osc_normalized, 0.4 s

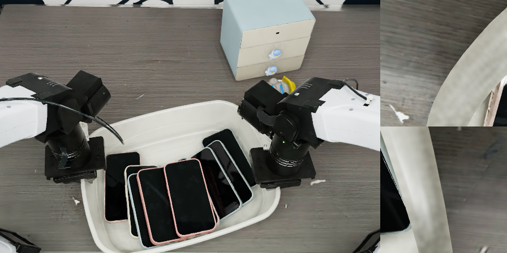R 168 -148 62, -2 1 -100, 11 -99 -2, 13. L 181 210 60, -2 1 -100, 20 -98 -1, 14. Camera -136 7 718, 55 0 -83, 0 -100 0

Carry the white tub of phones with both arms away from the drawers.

[-0.001, 0.001, 0.000, 0.003, 0.001, -0.008, 0.01, 0.011, -0.002, 0.001, -0.004, 0.002, 0.003, 0.00]
